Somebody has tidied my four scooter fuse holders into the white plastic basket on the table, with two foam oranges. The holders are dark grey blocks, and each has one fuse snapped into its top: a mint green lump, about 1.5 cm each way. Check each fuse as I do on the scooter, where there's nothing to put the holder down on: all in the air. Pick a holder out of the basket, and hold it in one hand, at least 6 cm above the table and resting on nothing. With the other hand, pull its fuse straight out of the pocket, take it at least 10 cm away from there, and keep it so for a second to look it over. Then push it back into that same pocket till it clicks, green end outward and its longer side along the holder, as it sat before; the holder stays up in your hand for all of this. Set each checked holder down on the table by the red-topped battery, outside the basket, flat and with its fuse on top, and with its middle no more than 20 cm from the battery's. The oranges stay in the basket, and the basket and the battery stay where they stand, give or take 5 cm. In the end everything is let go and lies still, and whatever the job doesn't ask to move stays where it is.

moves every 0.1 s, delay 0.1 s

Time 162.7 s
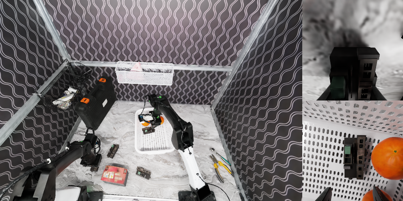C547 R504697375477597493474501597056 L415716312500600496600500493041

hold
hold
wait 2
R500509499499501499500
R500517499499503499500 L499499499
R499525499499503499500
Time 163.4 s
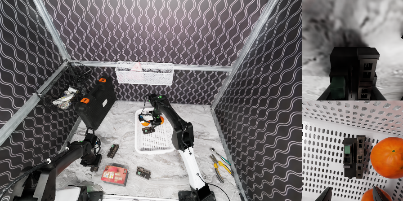C547 R505700374478597491475503597056 L415716312500600496600500493041

R498527502501503500500
R497524506503503501500 L500499499500500500516
R497522508503503501500 L500499500500500500516
R497519509504502501500 L500498500500500500515
R497518508504502501500 L500496500
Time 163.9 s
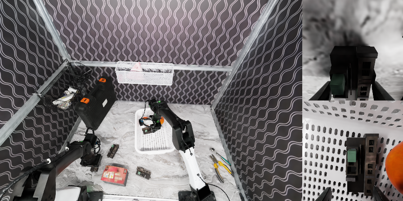C547 R504710373477597492476503597056 L415716311500600496600500493056

R498520506 L500497501
R498520506 L500497501
R498522505 L500498502
R500522503 L500498502
R501518501498502499500 L500498503
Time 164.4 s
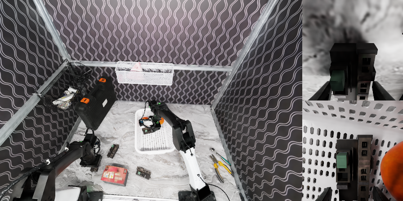C547 R504712375476597496476498597056 L415716311500600496600500493056

R501515500497502498500 L500498503
R501515498497502498500 L500498503
R501514498497501498500 L500498503
R502515498497502498500 L500499503
R502514498497502498500 L500499502
